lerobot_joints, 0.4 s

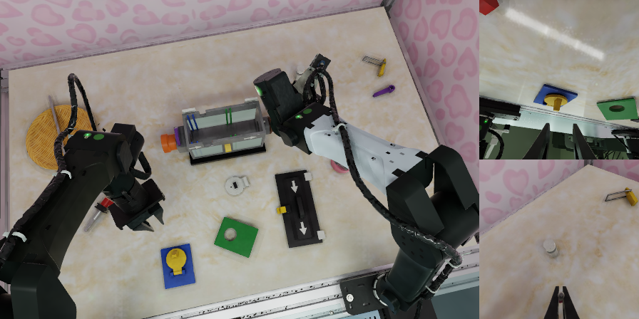R joints 24 116 77 -13 44 53, 490 -222 100, 67 -47 -58, -65 -74 -15, 4. L joints -18 113 82 -82 18 -40, 244 170 83, -47 -17 -87, 43 -90 -5, 23. Camera 156 3 767, 27 -6 -96, -21 -98 0
{"right_j1.pos": 23.7, "right_j2.pos": 116.2, "right_j3.pos": 76.6, "right_j4.pos": -12.6, "right_j5.pos": 44.4, "right_j6.pos": 53.2, "right_grip.pos": 4, "left_j1.pos": -17.8, "left_j2.pos": 113.4, "left_j3.pos": 82.2, "left_j4.pos": -82.0, "left_j5.pos": 18.0, "left_j6.pos": -40.0, "left_grip.pos": 24}

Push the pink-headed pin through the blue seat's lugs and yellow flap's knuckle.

{"right_j1.pos": 30.2, "right_j2.pos": 106.8, "right_j3.pos": 73.2, "right_j4.pos": -17.8, "right_j5.pos": 42.2, "right_j6.pos": 63.0, "right_grip.pos": 0, "left_j1.pos": -14.2, "left_j2.pos": 113.6, "left_j3.pos": 84.0, "left_j4.pos": -82.9, "left_j5.pos": 19.9, "left_j6.pos": -48.5, "left_grip.pos": 24}
